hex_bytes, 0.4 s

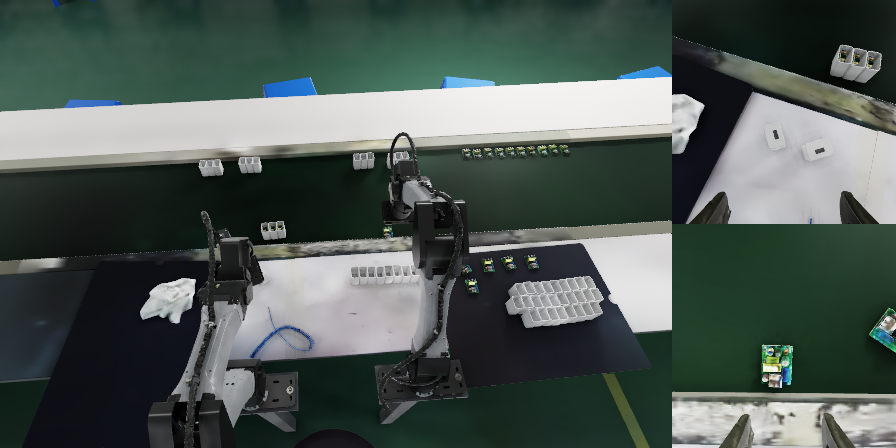R 176 916 636, -4 96 27, 100 2 8, 42. L -253 806 409, -27 75 60, 92 1 40, 66. Camera 984, -1 83 56, 100 1 0

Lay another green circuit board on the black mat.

7CA7988B18007AD81D8B580080080080080080047F
